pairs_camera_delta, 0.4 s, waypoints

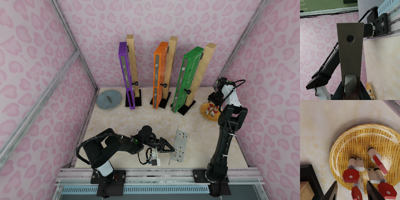R 494 33 993, 3 52 85, 61 67 -43, 43. L 126 284 709, 94 33 -13, -7 53 84, 20. Camera 883, 0 -63 -78

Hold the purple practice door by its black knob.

R: position x=-79 y=-31 z=-125 rotation rx=+14.4 ry=-4.3 rz=-16.3 grip=+1 | L: position x=-67 y=-31 z=+26 rotation rx=-16.1 ry=-21.4 rz=-11.2 grip=-20
